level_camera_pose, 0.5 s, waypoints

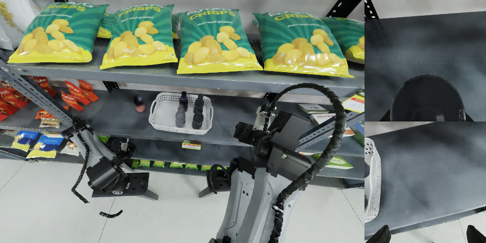R 276 398 254, 19 63 75, 96 6 -29, 81. L -367 827 365, 19 55 82, 98 -2 -21, 56. Camera 561, 2 81 59, 100 -2 0
R569600314519563575596506471081 L408707341519555582598498479056

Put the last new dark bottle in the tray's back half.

L408705343520552583597499477015
